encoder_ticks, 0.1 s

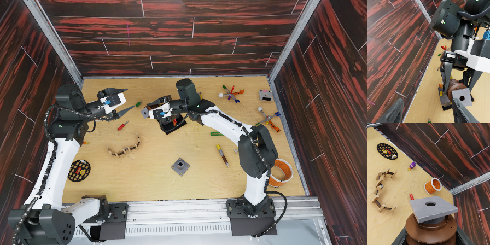R joints 36 109 86 -5 -46 -66, 354 101 238, 7 94 -34, 73 18 66, 49. L joints -1 68 64 -18 53 52, 332 167 351, 55 -81 -22, -75 -35 -55, 62. Camera -108 -8 936, 50 -3 -86, -3 -100 1
2461,3293,3027,1991,1525,1297,49,2041,2820,2780,1846,2654,2643,62

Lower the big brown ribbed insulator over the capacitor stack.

2429,3312,2990,2312,1445,1467,7,2030,2824,2767,1895,2672,2652,62
